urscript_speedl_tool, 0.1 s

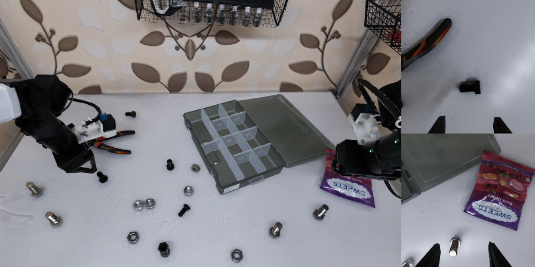R 323 429 295, 5 91 40, 99 0 -11, 50. L -281 487 349, 18 97 14, 59 0 -80, 47. Camera 571, 0 74 68, 100 0 0

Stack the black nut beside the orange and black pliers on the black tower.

speedl(in_tool([0.000, 0.000, 0.000, 0.00, 0.00, 0.00]), a=5) # right
rq_move(121) # right
speedl(in_tool([-0.023, -0.136, -0.011, 0.04, -0.01, -0.16]), a=5) # left
rq_move(125) # left
